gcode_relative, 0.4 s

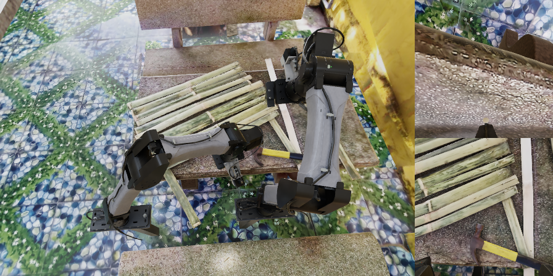R 270 -298 311, 46 3 -89, 3 -100 -1, 92. L 176 -132 56, 15 1 -99, -31 95 -3, 1. Camera -135 -45 856, 46 -3 -89, -7 -100 0

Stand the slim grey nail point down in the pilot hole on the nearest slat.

T2 G91 G1 X-8.2 Y13.5 Z4.8 A-4.6 B-6.2 C13.6 S0.0
